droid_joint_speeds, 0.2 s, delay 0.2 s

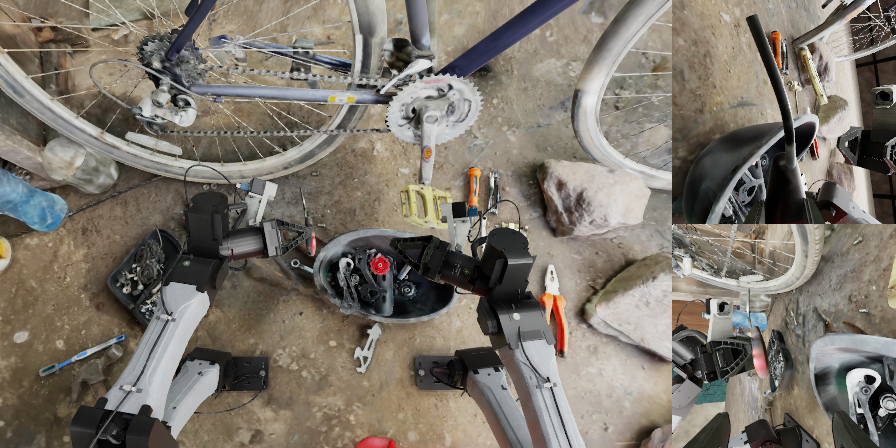R joints 6 46 35 -21 -50 50, 227 -106 223, 46 83 -33, 6 -40 -91, 60. L joints -9 67 41 -15 57 -36, 263 77 197, 28 -89 -36, -19 -42 89, 22. Camera 50 19 910, 31 -1 -95, -1 -100 1

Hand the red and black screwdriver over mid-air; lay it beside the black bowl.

[0.38, 0.19, -0.43, 1.45, 0.10, 1.00, 0.34, -0.12, 0.14, -0.29, 1.29, 0.29, -1.17, 1.00]
